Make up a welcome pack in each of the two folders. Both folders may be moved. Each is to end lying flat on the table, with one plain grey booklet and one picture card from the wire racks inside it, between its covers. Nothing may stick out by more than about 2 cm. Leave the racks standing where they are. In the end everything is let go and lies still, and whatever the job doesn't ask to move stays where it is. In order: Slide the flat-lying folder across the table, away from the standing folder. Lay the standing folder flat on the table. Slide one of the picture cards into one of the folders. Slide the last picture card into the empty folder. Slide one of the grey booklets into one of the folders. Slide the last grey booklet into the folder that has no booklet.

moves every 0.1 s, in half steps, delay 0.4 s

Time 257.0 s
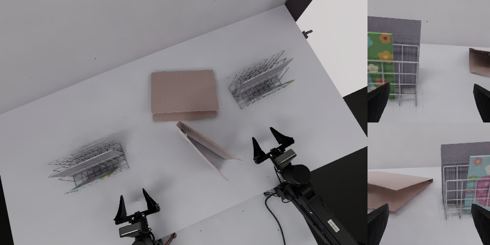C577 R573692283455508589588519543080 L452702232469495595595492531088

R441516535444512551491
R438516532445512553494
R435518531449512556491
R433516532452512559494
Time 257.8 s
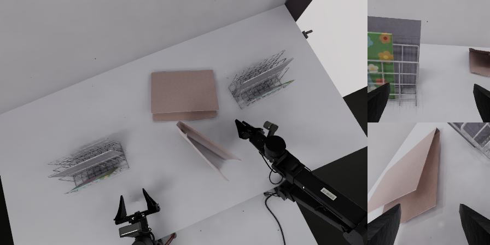C577 R556699302449541575557582495057 L452702232469495595595492531088

R431504536477508550492
R443500530485504540500
R469496518493502523500
R486498508498502510500
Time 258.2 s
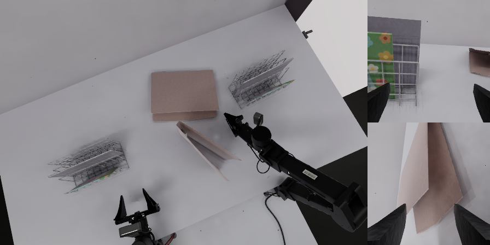C577 R547704309440539570528592472048 L452702232469495595595492531088

R496498502
R499504503
R502506504
R502504504
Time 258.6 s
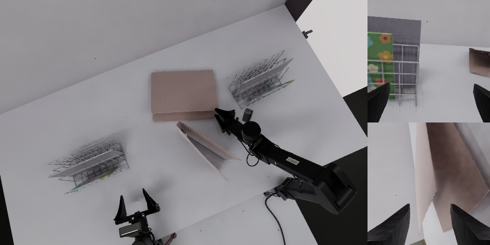C577 R539706314435532568507593463042 L452702232469495595595492531088

R501502502
hold
hold
hold
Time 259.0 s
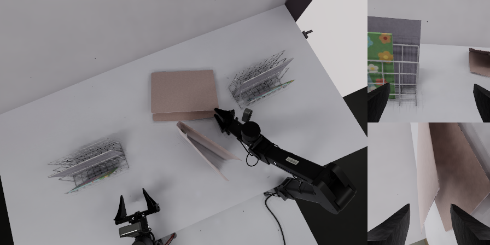C577 R538706314435532568507593463042 L452702232469495595595492531088

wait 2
R491504513
R480506524
R473508532502500504500
R467508534
R468506532503500503494
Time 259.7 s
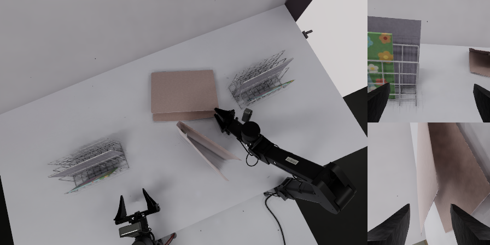C577 R538707315435532569507593463042 L452702232469495595595492531088

R473502528503498503494
R485496516504500505460
R495490504504498505463
R500484500507498506478
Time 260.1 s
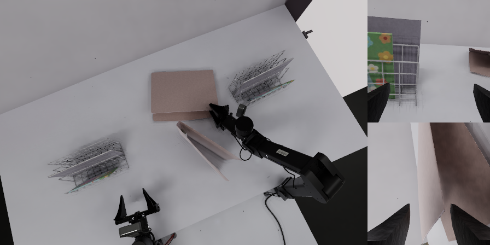C577 R533708320435531569506593463041 L452702232469495595595492531088

R499484498507498506500
R478488501503494503500
R457488502503490501500
R422488502500482500500
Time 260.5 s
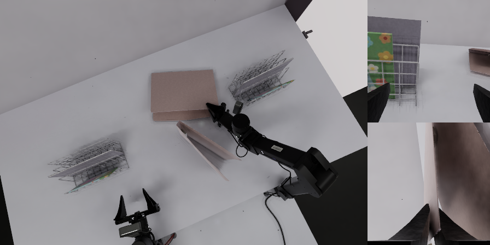C577 R530707323434527570502594467002 L452702232469495595595492531088

R398484502501476502499
R386488501503472501499
R384490502503472501499
R385494503502472499499
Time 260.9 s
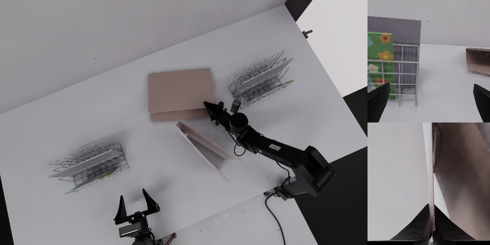C577 R525706324432525569502595468001 L452702232469495595595492531088

R387496503502472499499
R386502501502472499499
R387508498502472499499
R406508496500478500499
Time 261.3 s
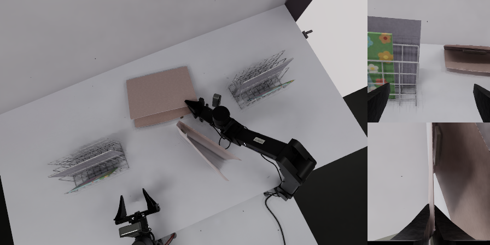C577 R500704327421525555508595468001 L452702232469495595595492531088

R424508497500482500499
R460508498502488499515
R486510498501494497515
R497510497500496496529
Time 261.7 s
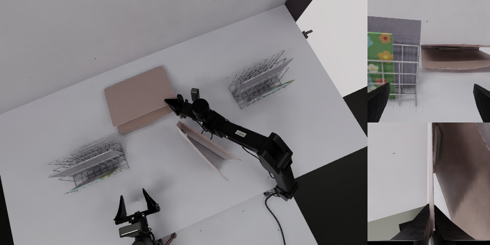C577 R479706328413525542513595470001 L452702232469495595595492531088

R500512500499498494520
R500516500498498495519
R500520500498498495510
R509518496498498495505
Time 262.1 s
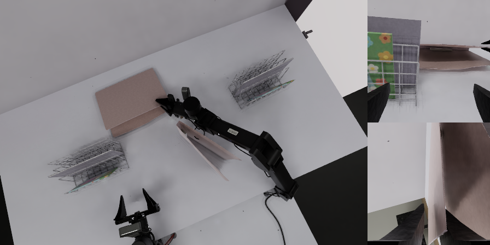C577 R473706328411526539514594470022 L452702232469495595595492531088

R516518491497498493500
R542506481499498492500
R563492474499498492500
R585480470508496488500
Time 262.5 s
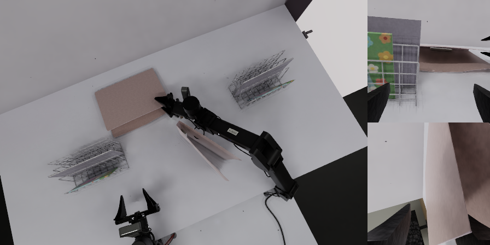C577 R473707328412528538516594470041 L452702232469495595595492531088

R599476466515494484500
R610476461521492479500
R617476458526490475500
R620478459531490475500
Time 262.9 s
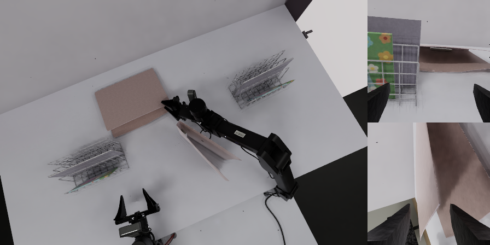C577 R485707323414534538523592469041 L452702232469495595595492531088

R620478459531490475500
R618478455533490476500
R617476452535490475500
R613478445539490474500
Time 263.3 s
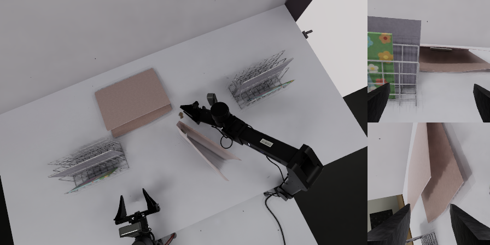C577 R506699315417539540535592484041 L452702232469495595595492531088

R610478437544490471500
R602478425552492470500
R596476421559492469500
R587476417564494471500
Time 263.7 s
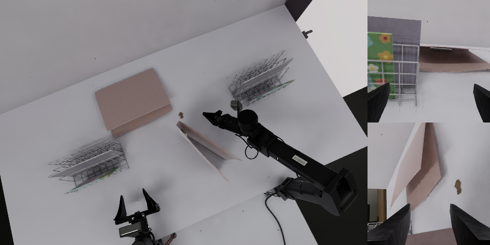C577 R526693306421541545547588503041 L452702232469495595595492531088

R580480414566494472500
R567478415567492474500
R557476417566490477500
R534474419567488479500
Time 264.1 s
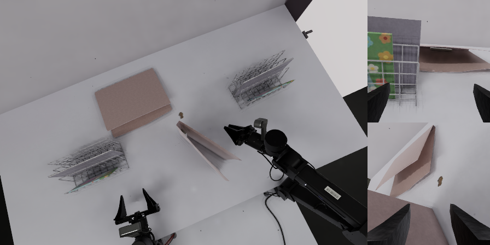C577 R546685287425534556560571537041 L452702232469495595595492531088

R515474421567488479500
R492470429565488479500
R480468437562488483500
R481470454550492489500
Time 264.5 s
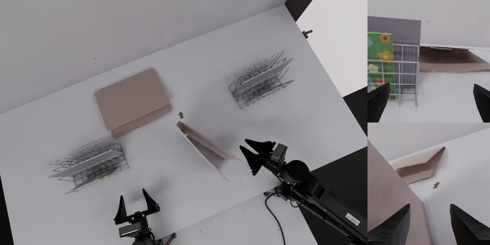C577 R555679266424517562563540567041 L452702232469495595595492531088

R488472468540494495500
R494484487523498498500
R498494496510500498500
hold
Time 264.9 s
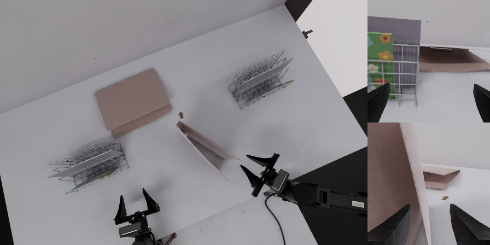C577 R551676250418502557557505582041 L452702232469495595595492531088

hold
hold
hold
R484500509 L494494501490500507500
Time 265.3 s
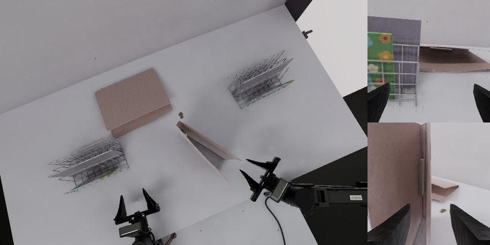C577 R550674248418497557557497582041 L452702232469495595595492531088

R469500518 L490490502481500515500
R455498522501498502492 L483470501467502530492
R452492524500496504492 L478440501462506541492
R458488523500496504485 L473438503454510545490
R464488518501496506489 L473448503450514545494
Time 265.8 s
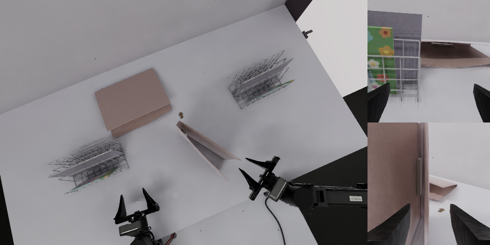C577 R548675250419499558558496581041 L450707232468504595595496532088

R480490509502498504470 L471452504447518544491
R492492501502498504475 L468454506447522544494
R499492498502498504488 L464460508448528541492
R500494500 L462462508447530537494
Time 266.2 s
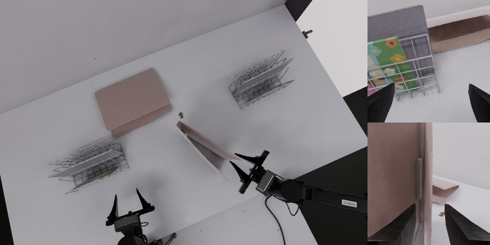C577 R540675255418499558558496582025 L444701232468526591593527525076

R489480509505504498500 L461464511448536535491
R480464520511510491500 L458466510447538533494
R458442543523518479497 L457470511450542529492
R442430561533522470497 L457472511451544527494
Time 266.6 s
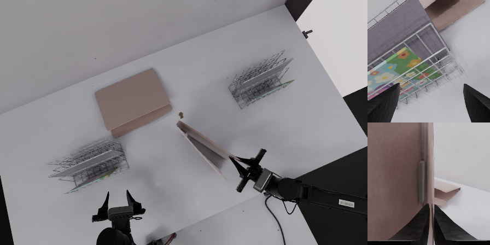C577 R539675255418499557557496582004 L438698231472548583587549501067

R421458577541516460497 L455472512452546524492
R409492585547508453497 L457472511450548520494
R400522585549498449497 L451474509452548515491
R395526578548490452497 L449476508455550512493
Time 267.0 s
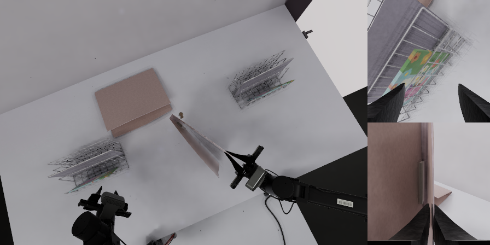C577 R529668261423502564562478575003 L428696232481574564571556457055

R399524578550488455497 L451480504467542509492
R401524582550488455497 L457484502476534504495
R418524592546490457497 L477484502488520503500
R434526598543492459497 L492488501496510502500
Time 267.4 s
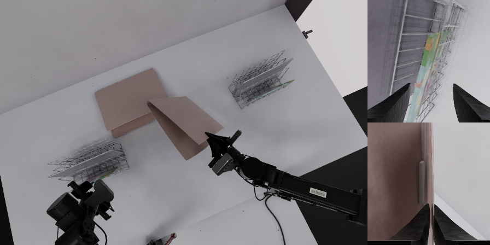C577 R509676278427510568549439562003 L417693233489590543549542424044

R460520582534496469497 L499486503
R477516561525498478497 L498486505
R487502530513498490497 L498486505
R492492510506498499497 L498486505
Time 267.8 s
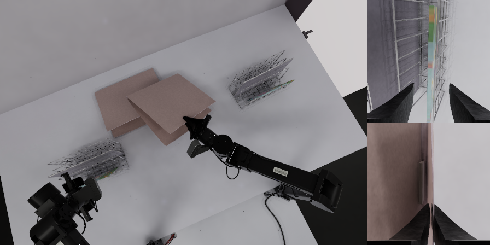C577 R495685293427514566525415546003 L412692232493594534537533413039

R496490502 L500490504
R496492500 L502496504
R496492500
R496492500
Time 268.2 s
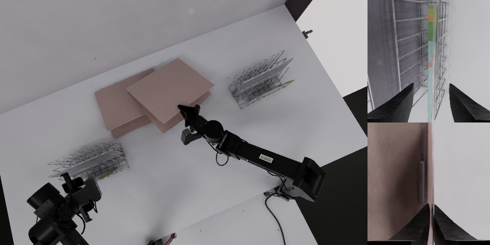C577 R492691303428516568512407535003 L411691233493594534536534413039

R496494500
R498496501
hold
hold
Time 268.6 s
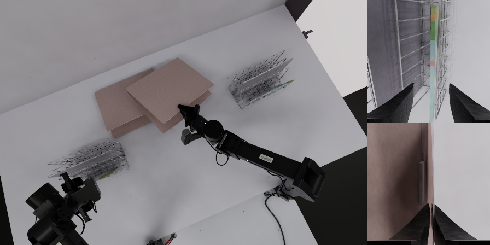C577 R491690303428516568512407535003 L411691233493594534536534413039

hold
hold
R512502517494502505497 L497514503497498497500
R522504534485506511497 L495530509492498497500
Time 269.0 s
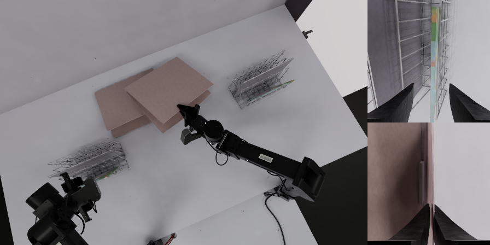C577 R491690303428515567513407534003 L411691233493594534536534413039

R540512563484514509497 L493542514489500496489
R552520582489518505497 L492548512488500497489
R559528596496518495497 L493546508488498497486
R561530602502516490497 L494540505490498498491
R553534597509516481497 L495522502496498500475
R546542593514516472497 L496510500496498502479
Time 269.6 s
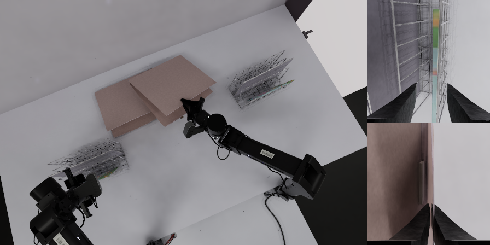C577 R497690314432515571521411539003 L411697236497595530536529411029

R524550564515516465497 L497504497498498501493
R508556542514514458497 L498504496
R494560520513512461497 L507488497501498502500
R489562509510508465497 L519474498504498505500
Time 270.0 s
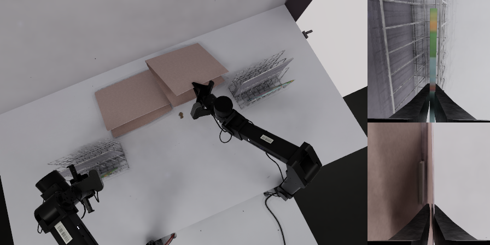C577 R507697334442519579517407534003 L411701237498596526537525411005

R495554502507506477497 L541446499511498506496
R501542502504504489497 L556426499517498508496
R503522503501502497514 L578422498524498509496
R505514502498502496513 L591424498526500510496
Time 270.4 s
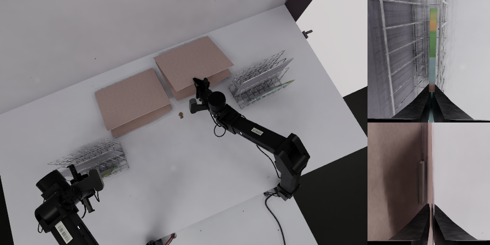C577 R506710340452525584497404526003 L412700237497596527537526411005

R504512500496502495527 L603432500529502511496
R504518500495502494519 L604442501531502510496
R506524499493502494519 L609456512534502511496
R506530499492502493510 L611466522534500511496
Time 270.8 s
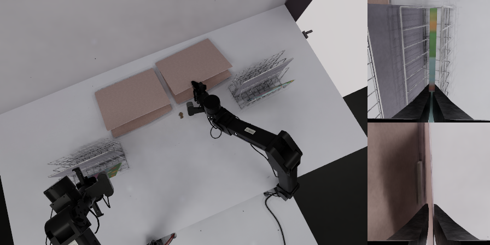C577 R506715340454525585494403525014 L426685237492591541534541415005

R509530491490502493505 L609488537531496510496
R514528483490502492500 L605504547533494509496
R528518459488502492500 L581534562535490510496
R536506440488502492500 L560552574540486511496
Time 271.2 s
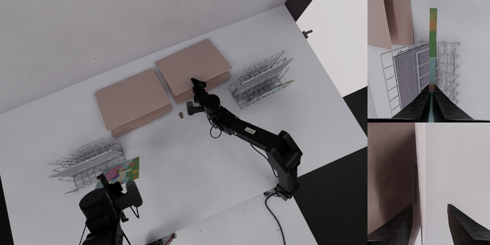C577 R506714340454525585494403525038 L446678239489582555526556422005

R558484443482500490500 L528566582542482510496
R580468453476502487500 L510572585544480509496
R602454469470502483500 L495572581542480510496
R608454473467502480500 L491566577540482511496
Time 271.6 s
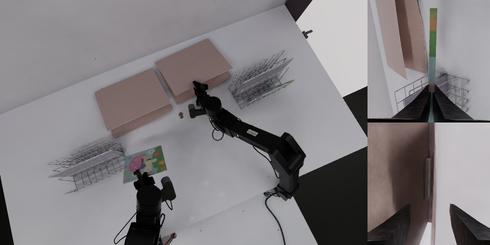C577 R510715334455530584491405529040 L467686249483570569520571433005

R614464475461500478500 L490542561534486507496
R615468472459500477500 L493524547528490505496
R621474472458498475500 L494500527521494504496
R622480469455496474500 L495488513514494502496
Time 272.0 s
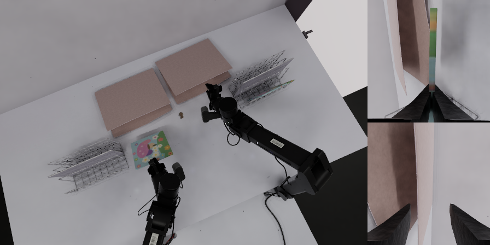C577 R527701328459543581486410540040 L468705263472555579520584449005

R627490469454496475500 L494482507509496500496
R629494470452496476500 L495486502507496501496
R631504469450496477500 L495488502504496500496
R630510468449494475500 L495486502506496499496
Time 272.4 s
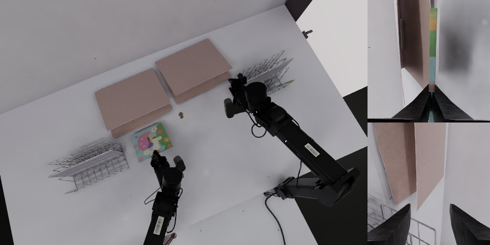C577 R549689326466562571477422558040 L468710269469547583519588457005

R623526466450494477500 L495488502
R619534466452494480500 L497490503
R590536470461496487500 L498494501
R564530471469496490500
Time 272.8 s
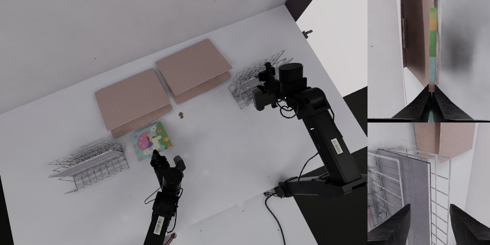C577 R574683325476581554469441575040 L467710269468546583519589458005

R526518475480494496500
R507514477486494498500
R499512478489496500500
R497512479489498500500
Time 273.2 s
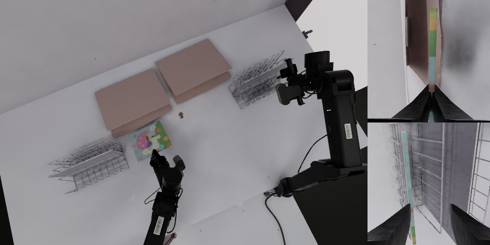C577 R592685324484591538465458584040 L467708269467545583520589460005

R496512482489498500500
R498510481490498502500
R498508486492498501500
R499506492
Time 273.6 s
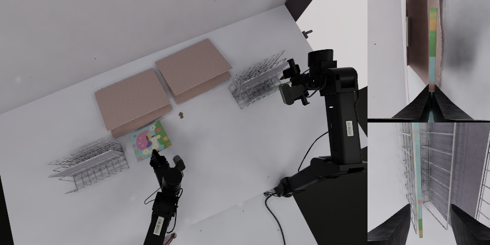C577 R595685324485592535463462585040 L467708269467544583520590460005

R500502496
hold
hold
hold
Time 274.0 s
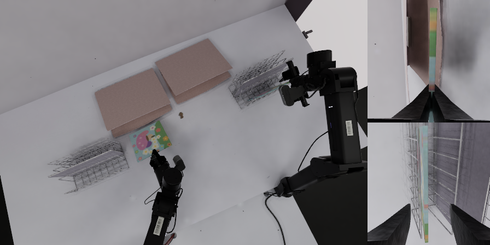C577 R594686322484594532463465586040 L467708269467544583520590460005

R497516503497500497495 L490506522503500503496
R494530507492500497495 L480512544506500504496
R492544512489502494489 L468520569509502505496
R494548516488504492491 L464522584511504506496
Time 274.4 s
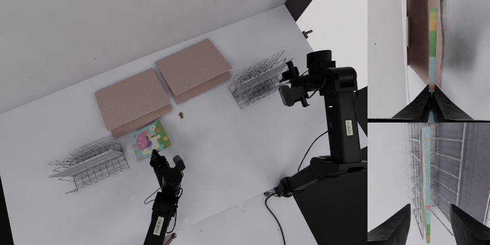C577 R594686321484594531462466586040 L467708269467544583520590460005

R497542512490502493487 L463522587511504506507
R500534511493502494491 L465520584511504504500
R501518508498502496475 L470518575508504503500
R502508504501502497478 L473520567506504504500
